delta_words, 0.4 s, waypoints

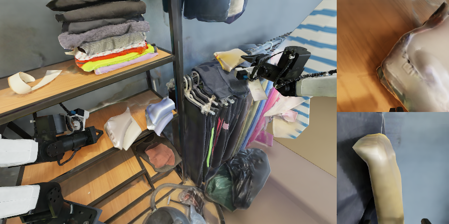R 313 275 606, -50 -2 87, 0 -100 -3, 45. L -349 429 375, 24 60 76, 95 -31 -6, 2. Camera 477, -7 67 74, 99 11 0

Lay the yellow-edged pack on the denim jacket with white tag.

R right 12 up 1 near 69 tipnear 3 ccw 1 open 1 L right 5 up 3 away 11 ccw 2 close 1
